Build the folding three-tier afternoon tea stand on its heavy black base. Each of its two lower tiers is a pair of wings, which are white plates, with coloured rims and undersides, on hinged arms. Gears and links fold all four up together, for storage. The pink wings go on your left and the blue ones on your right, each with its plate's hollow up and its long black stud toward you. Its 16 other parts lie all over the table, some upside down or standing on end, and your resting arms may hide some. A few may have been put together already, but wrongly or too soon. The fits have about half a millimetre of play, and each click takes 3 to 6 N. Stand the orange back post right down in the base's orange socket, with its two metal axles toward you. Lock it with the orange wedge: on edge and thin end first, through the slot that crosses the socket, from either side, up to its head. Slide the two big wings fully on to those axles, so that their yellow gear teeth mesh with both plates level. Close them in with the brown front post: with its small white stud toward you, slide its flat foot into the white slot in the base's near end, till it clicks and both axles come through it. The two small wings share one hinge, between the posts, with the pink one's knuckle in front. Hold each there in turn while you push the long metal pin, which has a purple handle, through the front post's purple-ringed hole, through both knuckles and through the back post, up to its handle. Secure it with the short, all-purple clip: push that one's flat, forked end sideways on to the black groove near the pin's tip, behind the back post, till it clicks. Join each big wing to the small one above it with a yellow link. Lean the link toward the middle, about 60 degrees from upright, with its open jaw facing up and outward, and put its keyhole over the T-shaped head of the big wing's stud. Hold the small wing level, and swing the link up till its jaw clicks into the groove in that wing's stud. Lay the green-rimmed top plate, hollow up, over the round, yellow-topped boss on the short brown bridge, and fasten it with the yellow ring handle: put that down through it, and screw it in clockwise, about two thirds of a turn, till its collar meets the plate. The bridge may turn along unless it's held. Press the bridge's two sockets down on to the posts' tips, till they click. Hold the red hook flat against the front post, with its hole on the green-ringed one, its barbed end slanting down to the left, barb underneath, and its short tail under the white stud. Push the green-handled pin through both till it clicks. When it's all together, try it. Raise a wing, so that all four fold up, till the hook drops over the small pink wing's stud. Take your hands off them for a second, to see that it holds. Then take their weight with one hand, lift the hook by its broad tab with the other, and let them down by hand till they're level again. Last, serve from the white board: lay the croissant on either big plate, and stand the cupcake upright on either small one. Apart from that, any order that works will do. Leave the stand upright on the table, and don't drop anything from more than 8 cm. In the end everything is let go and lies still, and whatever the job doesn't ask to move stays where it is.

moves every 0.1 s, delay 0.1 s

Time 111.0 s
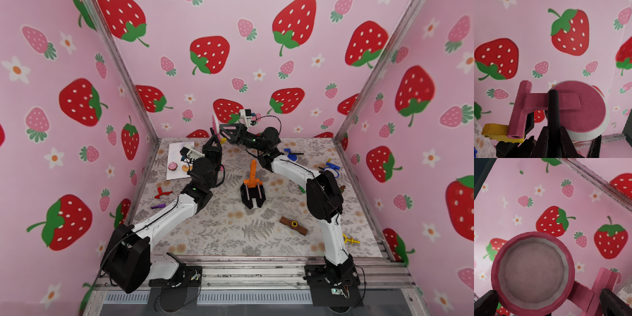C551 R485633389406473519488582556096 L481630380506481598505402480012

R522457488512500508500 L497520504493498503490
R523443487516501510500 L500540512487497506490
R523443488516501510500 L500539511487497506490
R522440488517501511500 L500537511488498506490
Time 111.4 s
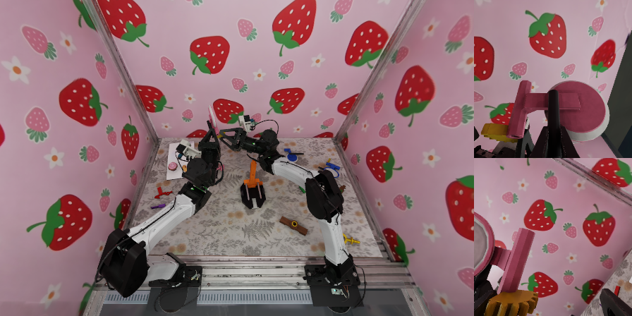C551 R485640390404479520491587549096 L480622377506473596500404473012

R522437487518501511500 L500534509488498506490
R522435487519502512500 L501531508489498507490
R520435486519502512500 L502528507490498506490
R517436484519501512500 L501521505493499505490
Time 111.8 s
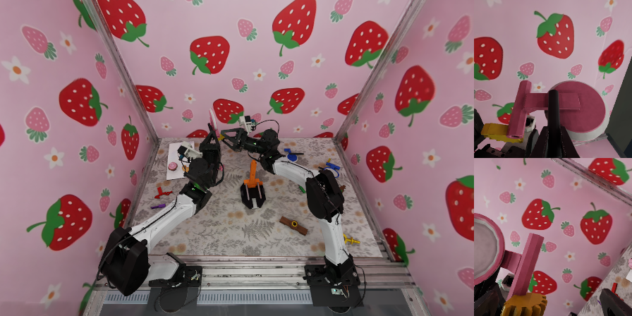C551 R487641391404480520492587549096 L480627379505477597501403477012

R513440482518500511500 L501513503495500504490
R509453485515500509500 L500505501498500502490
R506472490510500506500
R502491496505500503500 L500497499
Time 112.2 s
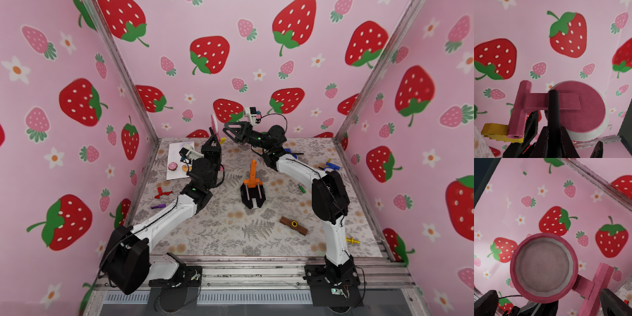C551 R490626387406469517485579560096 L481632380505484599505402483012

R499504501 L500497499
R498507503 L500496499
R498509503 L500496499
R498510504 L500497499
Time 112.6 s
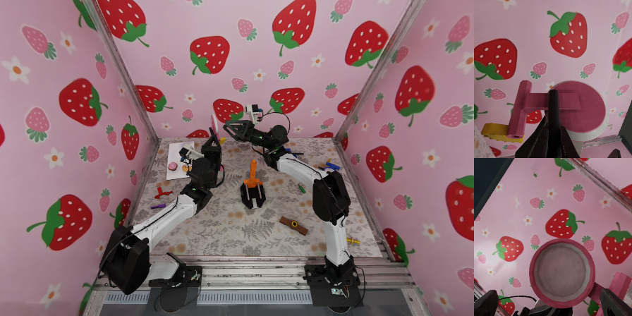C551 R491623386407466515483576563096 L481632380505484599505402483012

R498510504 L500497499
R497510504 L500497499
R498509504 L500497500
R498509504 L500497499
R498508503 L500497499
R498507503 L500497500
R499504502 L500497500
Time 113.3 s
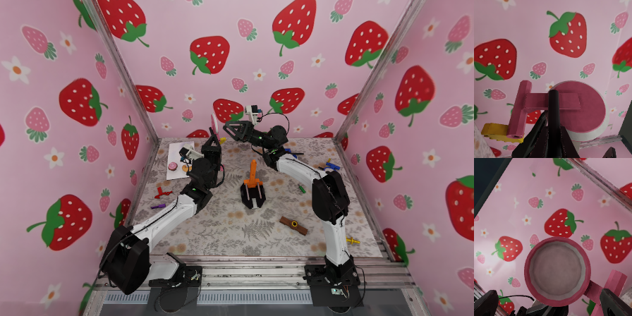C551 R491624387407467516483576563096 L481632380505483598505402483012

R499503501 L500498500
hold
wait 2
R512508495499502493500
R525515491499503487500
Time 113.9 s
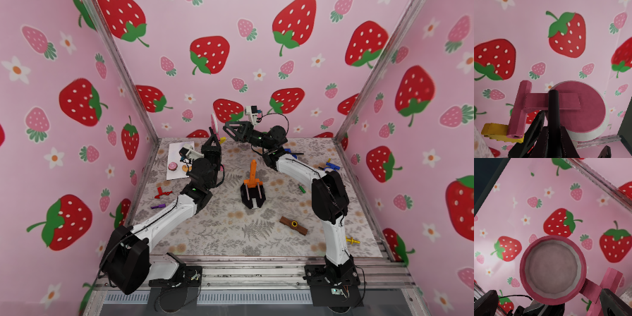C551 R490626387407468516484577562096 L480631380505483598505402483012

R527512489500503487500
R535498483504503487500
R536492478507503486500
R533497477506502485500
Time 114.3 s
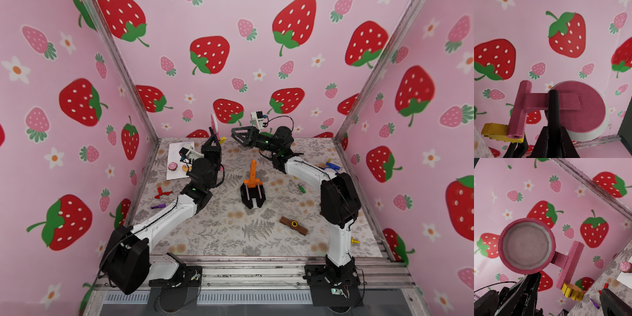C551 R498635387404483521498582557096 L480631380505483598505402483012

R534502478506502484500
R535510479504502482500
R532514481502502483500
R534515479502502482500
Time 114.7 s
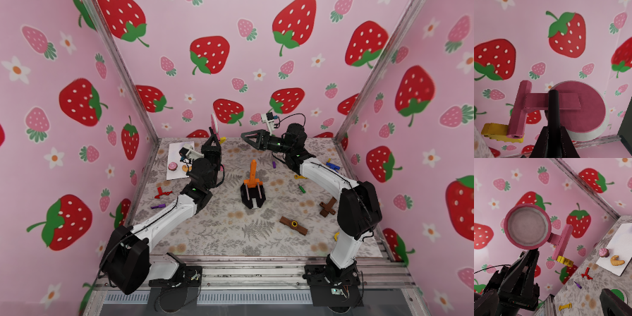C551 R509637382403498524513580559096 L480631380505483598505402483012

R535516478503502481500
R532515478502501482500
R535515477502501481500
R536517476502501480500
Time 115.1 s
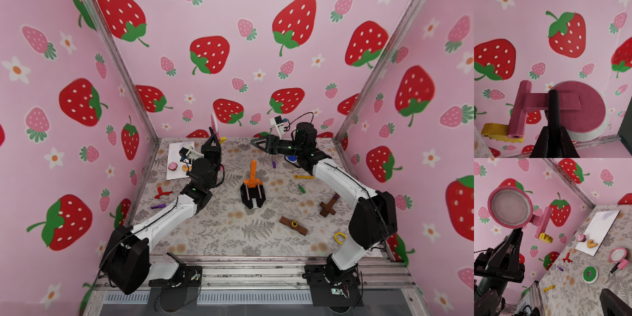C551 R520642379405515528529576558096 L480631380505483598505402483012

R533514477502500482500
R535512477503501482500
R537512477503502481500
R534507479504502483500
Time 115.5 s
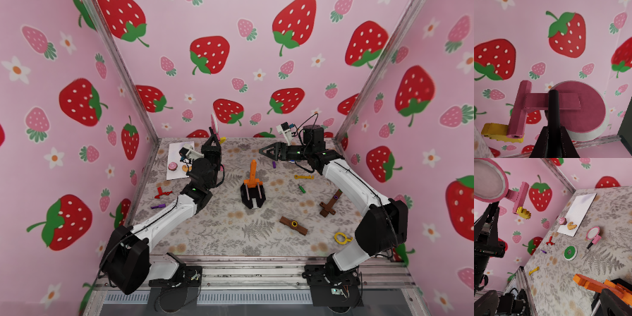C551 R530650374410533529544571555096 L480631380505483598505402483012

R536506479505502482500
R537506479505502481500
R535505481505502482500
R537506480504502481500
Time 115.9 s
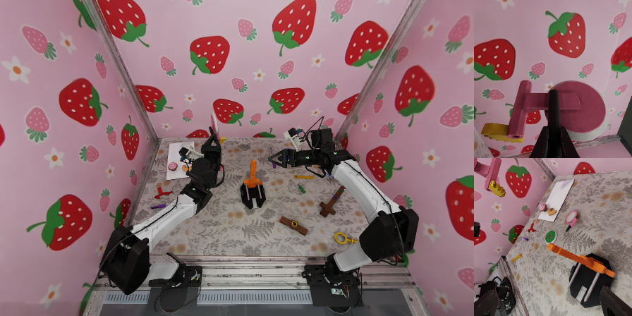C551 R541656370418548531557563553096 L480631380505483598505402482012

R538507479504501480500
R535505480504501482500
R536506480504501481500
R538507479504501480500
